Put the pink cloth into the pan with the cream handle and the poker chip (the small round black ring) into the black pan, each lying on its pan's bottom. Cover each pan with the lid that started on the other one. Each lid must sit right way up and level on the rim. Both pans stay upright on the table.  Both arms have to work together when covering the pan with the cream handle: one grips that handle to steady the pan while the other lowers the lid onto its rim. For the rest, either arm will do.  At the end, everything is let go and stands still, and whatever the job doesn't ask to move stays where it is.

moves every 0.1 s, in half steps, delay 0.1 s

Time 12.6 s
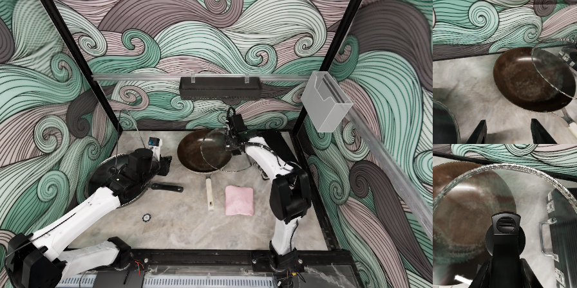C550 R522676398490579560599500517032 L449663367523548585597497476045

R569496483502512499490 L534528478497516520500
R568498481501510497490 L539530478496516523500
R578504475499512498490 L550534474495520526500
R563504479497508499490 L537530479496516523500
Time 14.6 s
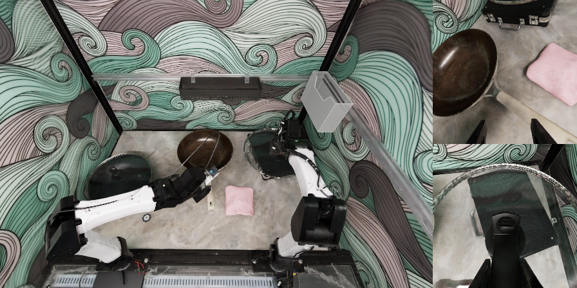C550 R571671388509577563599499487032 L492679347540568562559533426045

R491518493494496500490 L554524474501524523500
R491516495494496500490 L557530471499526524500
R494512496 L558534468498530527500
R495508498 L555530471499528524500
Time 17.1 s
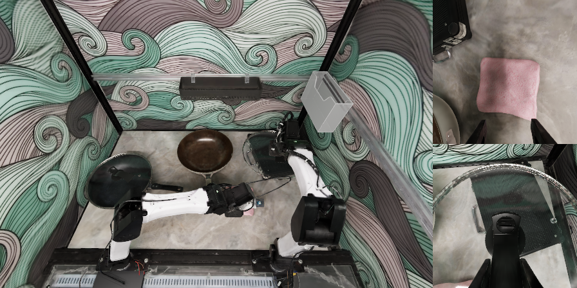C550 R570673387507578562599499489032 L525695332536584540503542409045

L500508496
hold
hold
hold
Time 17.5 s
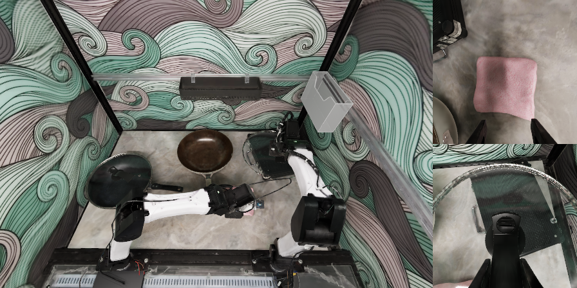C550 R570673387507579561599499489032 L525696331535585540501542409045

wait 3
L504524500500504500500
L510548498500510500500
L512574497500514500500
L509588496500514500500
L508570499500510500500
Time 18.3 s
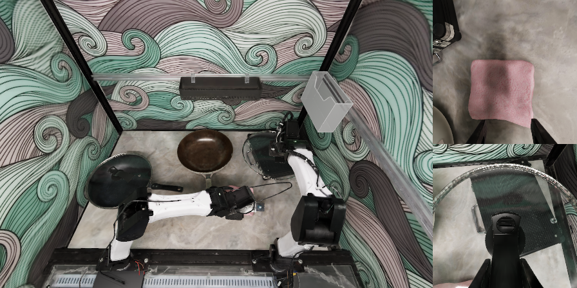C550 R570673387507579561599499489032 L526705330536586537496541409045

L510552503500506496500
L509538507501502493500
L504540505
L500538504
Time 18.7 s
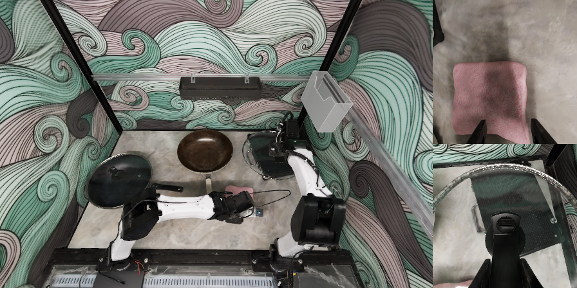C550 R570673387507579561599499489032 L527711330538585536494542409045

L497536503
L497530503
L497528503
L494530502
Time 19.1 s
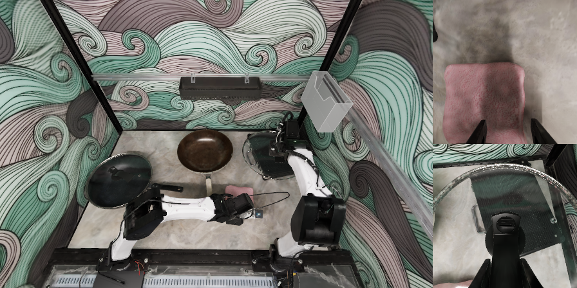C550 R570673387507579561599499489032 L528715330539585537494542409045

L493532503
L491532504
L493528503
L493522503
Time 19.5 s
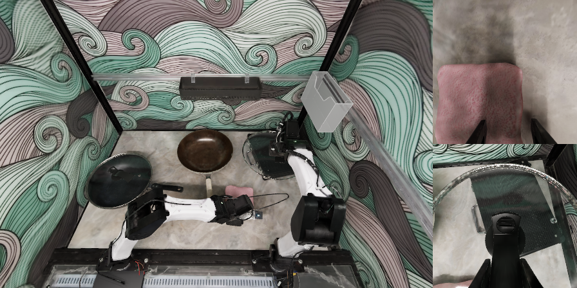C550 R570673387507579561599499489032 L528718330539585537494542409045

L492516501
L490514502
L490514502
L490510502
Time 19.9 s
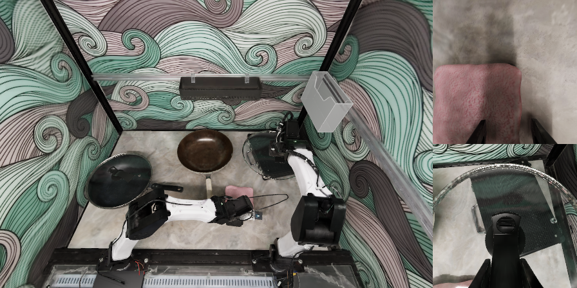C550 R570673387507579561599499489032 L527720330539585536494542409045

L496504501
hold
hold
hold
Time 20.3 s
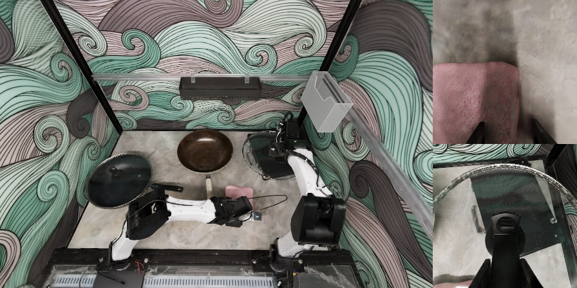C550 R570673387507579561599499489032 L527720330539585537494542409045

hold
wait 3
L498502501501500502460
L498504501501500502460
L497504499501500502472
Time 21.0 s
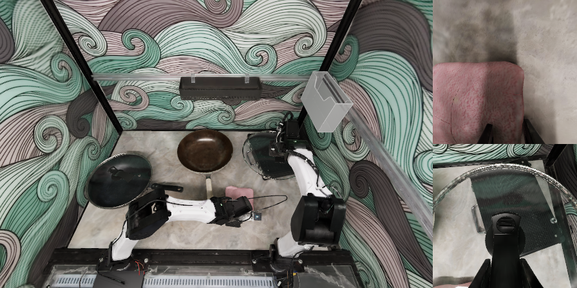C550 R570673387507579561599499489032 L527720330539585536494542409029

L497504499501500502472
L498504501501500502472
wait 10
L500478504
L500452511
L500424517
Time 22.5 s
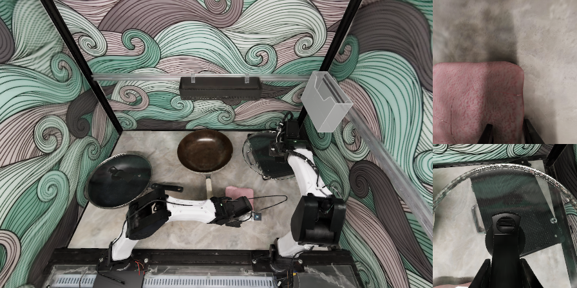C550 R570673387507579561599499489032 L527720330538585536493542409029

L504398526
L509376533501500493490
L508390525501500491490
L504382522503498490490
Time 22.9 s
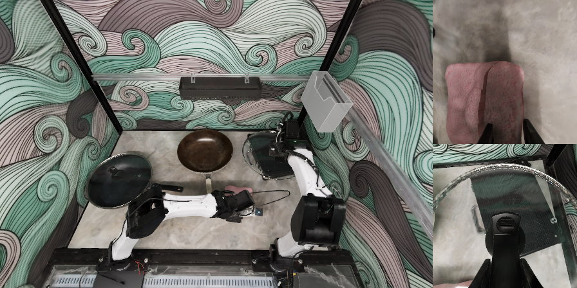C550 R570673387507579561599499489032 L527712334535587536492541409029

L499374520503498490490
L501358523502496488490
L500370522503496486490
L494368522503492486490
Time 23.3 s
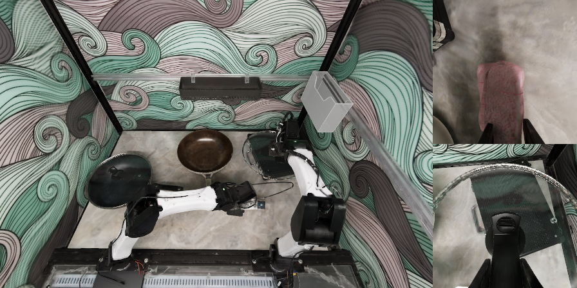C550 R570673387507579561599499489032 L528701337534587536493540409029

L488368518504490488490
L487358520504486488490
L489374520504486488490
L480380521504482488490
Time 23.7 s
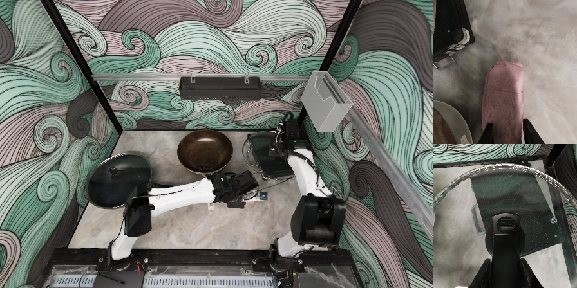C550 R570673387507579561599499489032 L528687338535586537496541409029

L470386523503478492490
L466378529503474492490
L472398526503478492490
L460422533503476497490
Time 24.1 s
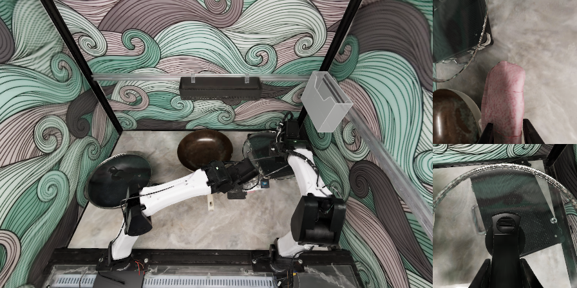C550 R570673387507579561599499489032 L526670341537583541505542410029

L447442539501472502490
L442434549500468500490
L453438543503474497490
L443446546503474497490
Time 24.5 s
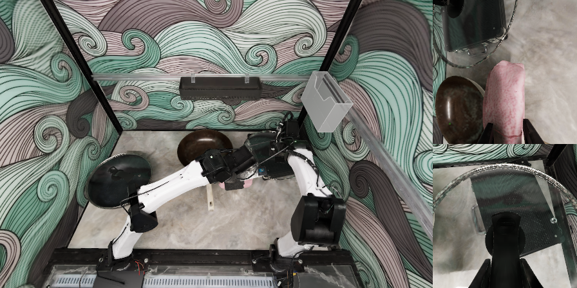C550 R570673387507579561599499489032 L521663348531584545515542411029

L434462550501474497490
L428460563502472495490
L443460555506476493490
L443458555507478491490
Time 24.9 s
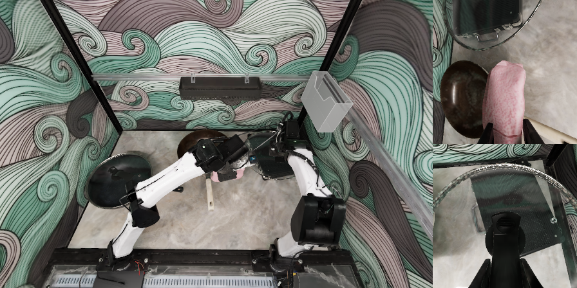C550 R570673387507579561599499489032 L512662356523586546524541412029

L443456555509478490490
L434456561508478488490
L442446554511480485490
R491500488501504502490 L442438554514480481490
